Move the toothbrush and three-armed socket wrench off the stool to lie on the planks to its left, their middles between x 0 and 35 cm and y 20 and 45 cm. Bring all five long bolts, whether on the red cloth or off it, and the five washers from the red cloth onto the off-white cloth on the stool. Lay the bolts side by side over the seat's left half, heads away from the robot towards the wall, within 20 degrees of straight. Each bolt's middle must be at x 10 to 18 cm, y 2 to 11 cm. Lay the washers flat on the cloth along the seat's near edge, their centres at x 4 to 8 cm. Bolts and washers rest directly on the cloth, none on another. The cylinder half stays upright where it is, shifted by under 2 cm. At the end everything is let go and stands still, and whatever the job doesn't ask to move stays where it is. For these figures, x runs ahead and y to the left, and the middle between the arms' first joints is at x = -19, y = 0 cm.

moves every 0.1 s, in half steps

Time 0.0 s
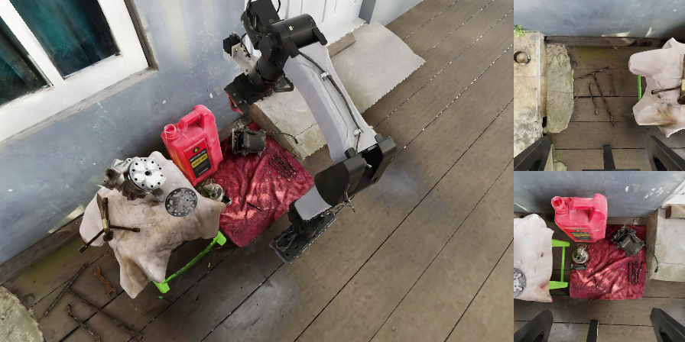C558 R494619379465587536573501569092 L368621265469588535575500566092

L510510513500502500460
L522520524499506499460
L536534543499508499475
L543534553500510500494
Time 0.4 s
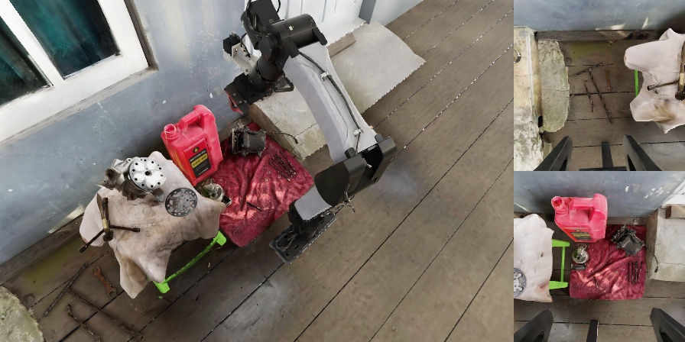C558 R494619379465587536573501569092 L373627270474590534578499562049

L536520543503504503500
L532516542504502507500
L535516545504502507500
L540524550504504507500
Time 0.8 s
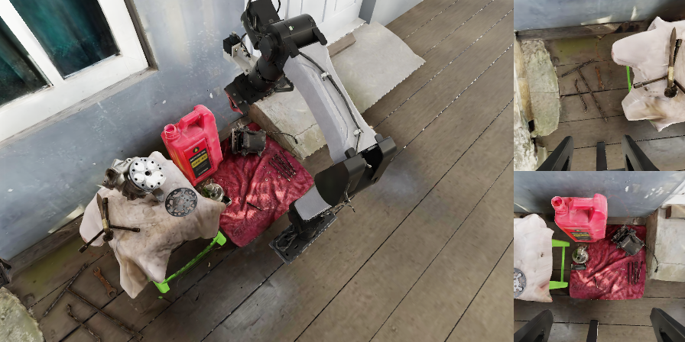C558 R494619379465587536573501569092 L380633278478592533582500557047

L540526553504504504500
L539528555504504504500
L536528555504504504500
L538534559503504503500
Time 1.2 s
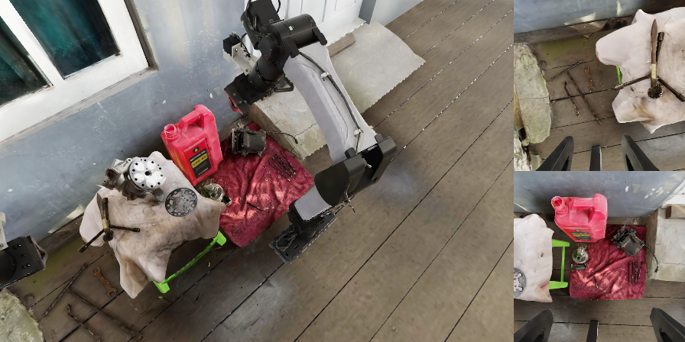C558 R494619379465587536573501569092 L388639286480592534586500551047

L538540562501502501500
L536542563501502501500
L538546562501502501500
L536544560501502501500
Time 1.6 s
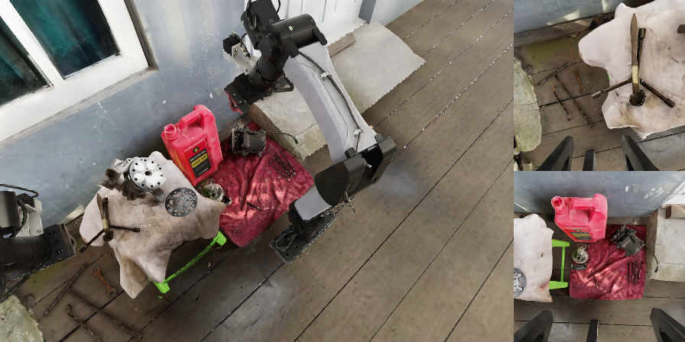C558 R494619379465587536573501569092 L395645293482592534588500547047

L535542556
L522528544
L519524535503496503500
L515522531503496503500
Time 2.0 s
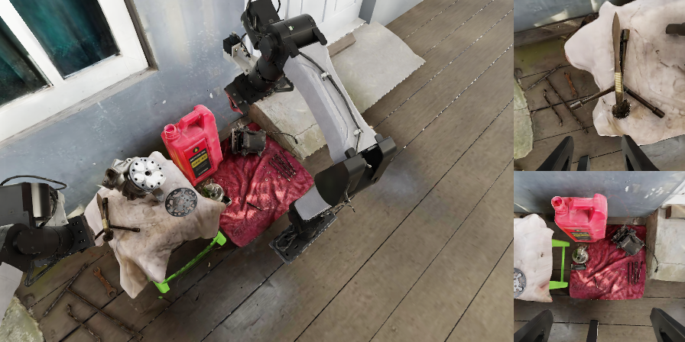C558 R494619379465587536573501569092 L401651301483592534589500545047

L517526528
L516526524
L513520521
L510516518
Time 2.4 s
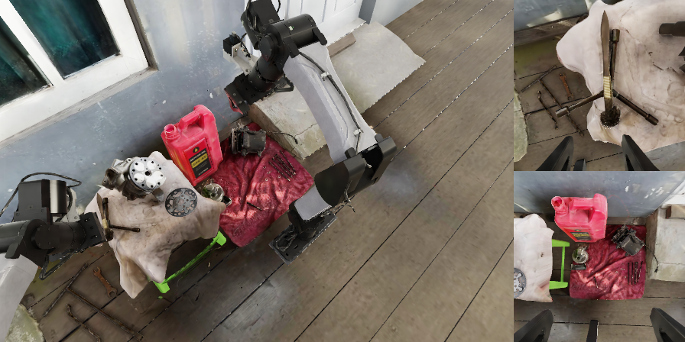C558 R494619379465587536573501569092 L404654304483592534589500545047

L509516514
L509518514
L509518514
L507516513
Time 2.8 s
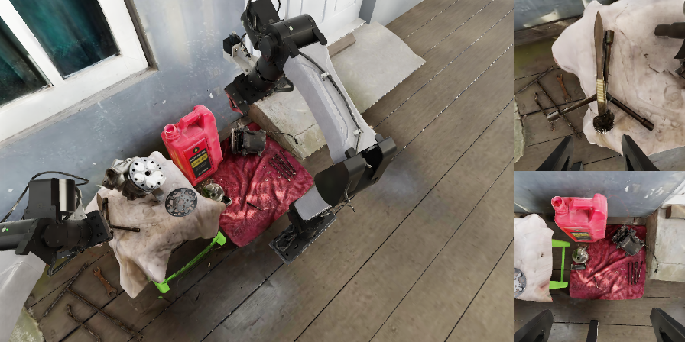C558 R494619379465587536573501569092 L406656306483592535589500545047

L503512508
L501508504
L500506503
L500506503
